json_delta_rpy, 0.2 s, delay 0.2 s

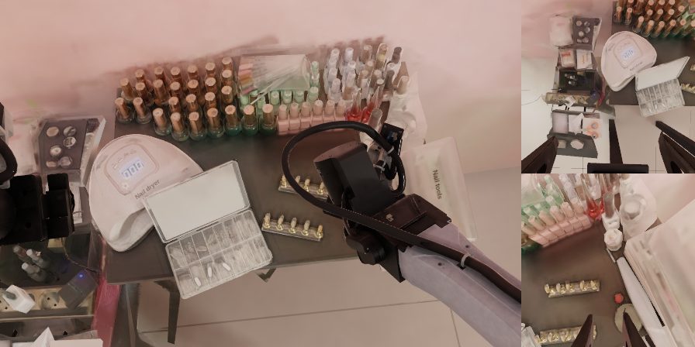R 349 -148 131, 62 -21 -76, -40 -91 -8, 24. L 278 281 317, 46 1 -89, 3 -100 1, 92. Camera 42 36 823, 45 -4 -89, -9 -100 0

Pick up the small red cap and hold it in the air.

{"right": {"position": {"x": 1.5, "y": -1.4, "z": -19.0}, "rotation": {"roll": 0.0, "pitch": 0.9, "yaw": 0.3}}}
